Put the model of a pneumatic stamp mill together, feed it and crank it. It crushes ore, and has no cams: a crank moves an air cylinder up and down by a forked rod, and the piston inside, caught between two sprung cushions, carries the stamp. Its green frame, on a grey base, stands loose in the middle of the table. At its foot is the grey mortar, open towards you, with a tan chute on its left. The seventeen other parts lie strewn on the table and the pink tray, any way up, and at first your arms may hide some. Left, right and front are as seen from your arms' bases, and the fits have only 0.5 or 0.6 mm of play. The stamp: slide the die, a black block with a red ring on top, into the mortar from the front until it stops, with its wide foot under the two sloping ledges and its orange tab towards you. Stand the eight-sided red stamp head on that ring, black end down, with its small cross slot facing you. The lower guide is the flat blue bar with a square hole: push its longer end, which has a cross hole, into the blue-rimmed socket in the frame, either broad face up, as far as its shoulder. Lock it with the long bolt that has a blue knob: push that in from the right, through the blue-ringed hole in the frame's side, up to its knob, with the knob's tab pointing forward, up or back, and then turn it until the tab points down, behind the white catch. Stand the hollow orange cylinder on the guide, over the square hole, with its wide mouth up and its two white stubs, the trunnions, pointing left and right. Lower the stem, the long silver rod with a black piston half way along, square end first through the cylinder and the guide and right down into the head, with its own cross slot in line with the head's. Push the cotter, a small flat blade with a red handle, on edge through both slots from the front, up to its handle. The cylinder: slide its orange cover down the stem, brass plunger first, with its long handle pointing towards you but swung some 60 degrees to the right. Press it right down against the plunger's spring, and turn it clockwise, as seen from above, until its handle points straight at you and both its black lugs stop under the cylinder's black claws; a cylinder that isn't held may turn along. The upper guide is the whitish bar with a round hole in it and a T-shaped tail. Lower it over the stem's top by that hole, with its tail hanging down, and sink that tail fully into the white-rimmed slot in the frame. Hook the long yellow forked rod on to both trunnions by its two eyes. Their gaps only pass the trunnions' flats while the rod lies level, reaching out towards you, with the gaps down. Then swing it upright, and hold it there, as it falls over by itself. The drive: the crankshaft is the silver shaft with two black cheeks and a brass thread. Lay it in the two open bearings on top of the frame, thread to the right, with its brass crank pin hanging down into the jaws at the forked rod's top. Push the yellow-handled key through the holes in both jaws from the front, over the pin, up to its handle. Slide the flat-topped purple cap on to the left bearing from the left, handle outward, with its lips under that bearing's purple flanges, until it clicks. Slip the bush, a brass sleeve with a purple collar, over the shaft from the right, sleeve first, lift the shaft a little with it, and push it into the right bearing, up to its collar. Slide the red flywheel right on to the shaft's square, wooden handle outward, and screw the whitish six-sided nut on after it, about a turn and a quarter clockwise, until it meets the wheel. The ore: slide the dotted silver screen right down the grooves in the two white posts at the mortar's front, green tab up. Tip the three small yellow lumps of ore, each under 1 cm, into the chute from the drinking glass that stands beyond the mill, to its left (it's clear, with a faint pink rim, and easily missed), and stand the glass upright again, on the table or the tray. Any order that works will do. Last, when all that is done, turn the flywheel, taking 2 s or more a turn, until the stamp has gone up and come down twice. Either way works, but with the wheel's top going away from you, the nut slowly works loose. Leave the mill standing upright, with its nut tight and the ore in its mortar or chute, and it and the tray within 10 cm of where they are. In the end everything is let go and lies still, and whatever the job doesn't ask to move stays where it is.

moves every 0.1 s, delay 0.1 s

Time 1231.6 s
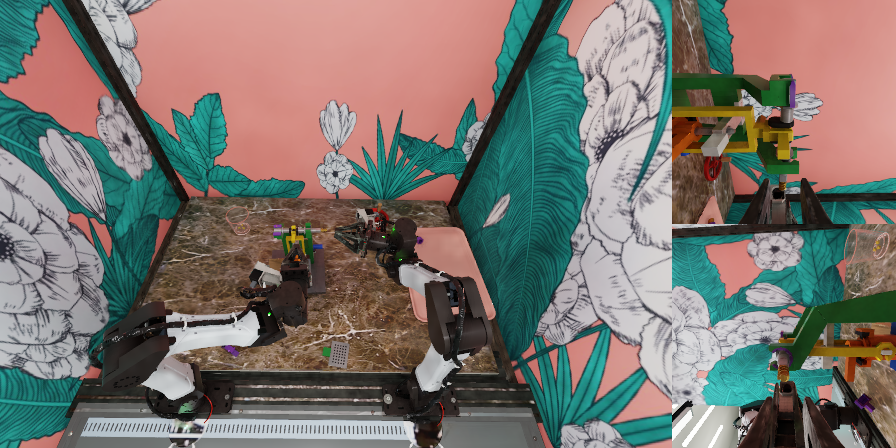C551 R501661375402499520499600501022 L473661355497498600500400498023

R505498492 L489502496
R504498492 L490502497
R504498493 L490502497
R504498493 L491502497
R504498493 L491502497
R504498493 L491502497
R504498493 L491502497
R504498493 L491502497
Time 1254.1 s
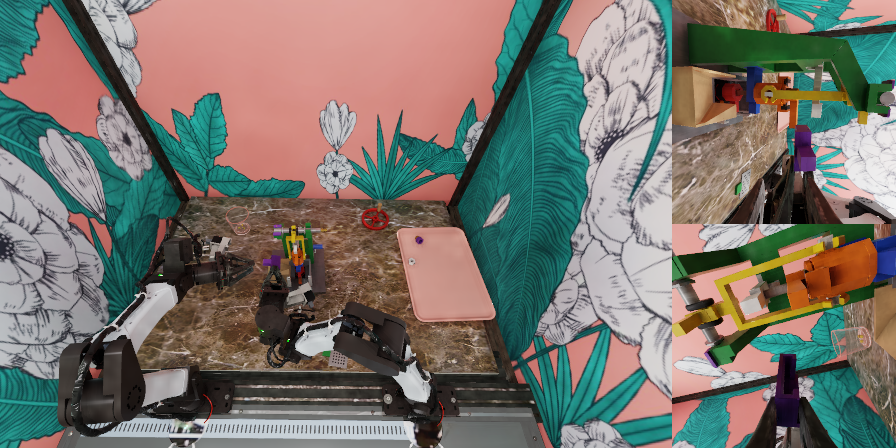C551 R461679354489501599476597496016 L440679356591527532527404506032

R500523500498501494490 L502501498
R500522500498501494490
R500523501498501494490
R500523500498501494490
R500522500498501495490
R500523500498501494490
R500523500498501494490
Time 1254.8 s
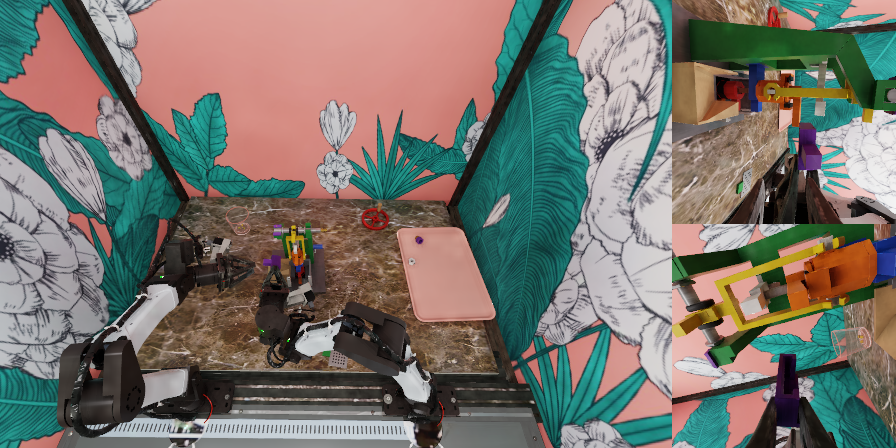C551 R461679354489501599476597496016 L441680355591527532527404505032

R500522500498501494490
R500500500500500500490
hold
hold
hold
R501502500
R501502500
R501502500
R501502500
R501502500
R501502500
hold
R500500500
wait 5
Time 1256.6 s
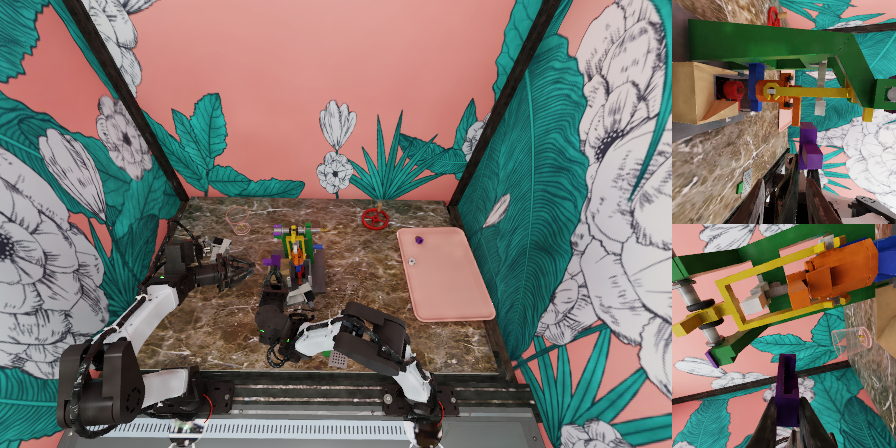C551 R461678354489501599476597496016 L441680355591527532527404505032

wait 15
R500504500
R500508500499500498490
R500509500
R500512500
R500514500499500497490
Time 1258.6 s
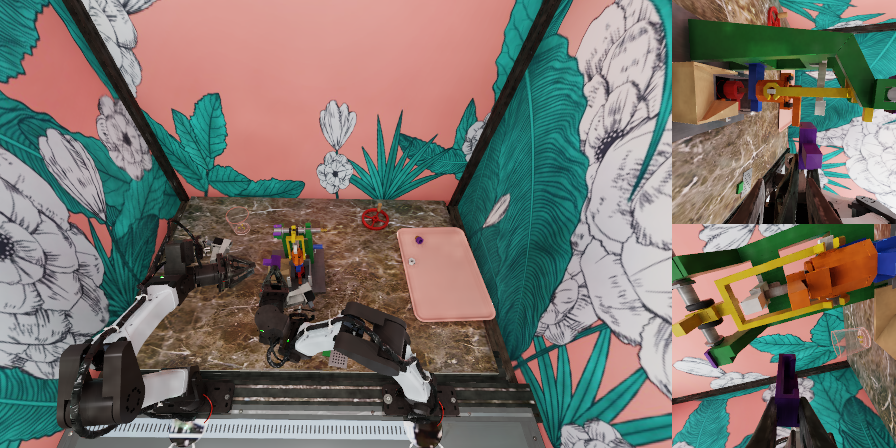C551 R461679354489501599476597496016 L441680355591527532527404505032

R500517500499500496490
R500519500499500495490
R500521500498500495490
R500523500498500494490
R500523500498500494490
R500523500498500494490
R500523500498500494490
R500523500498500494490
R500523500498500494490
R500523500498500494490
R500520500499500495490
R501515500499500496490
R502508499
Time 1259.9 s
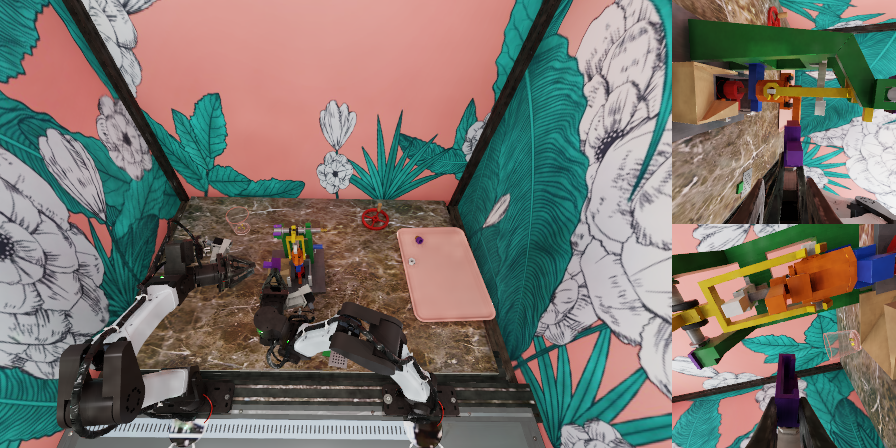C551 R460683355489503599479598495016 L441680355591527532527404505032

R502502499
R502502499
R501502499
R501502499
R502502499
R502502499
R501502499
R501502499
R502502499
R502502499
R502502499
R501502499
R501502499
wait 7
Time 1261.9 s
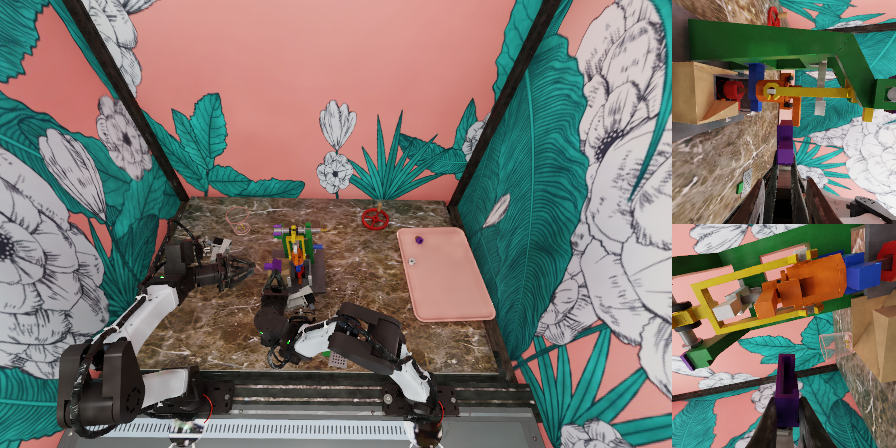C551 R460684355489504599481598494016 L441680355591527532527404505032

hold
L503501501500501499500
L506502502
L506502502
L506502504
L505503506500499499500
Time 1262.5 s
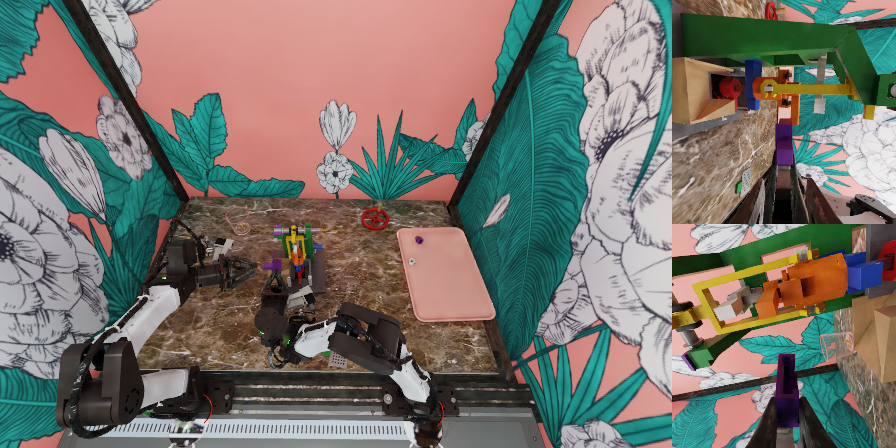C551 R461684355489503599481598495016 L443680354592527530526404504032

L507504506501499499500
L507505507
L506504508
L503502508
L500503507
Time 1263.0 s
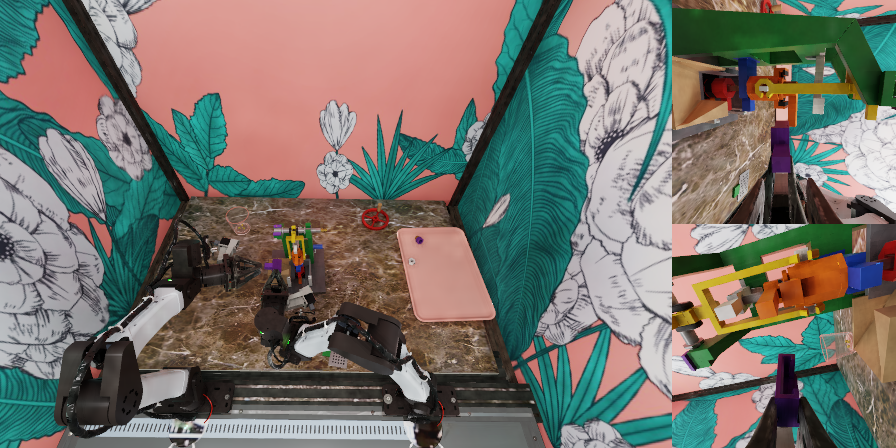C551 R461684355489503599481598495016 L446680355592525530525403503032

L499504505
L499505505
L499505504
L499505504
L499505504
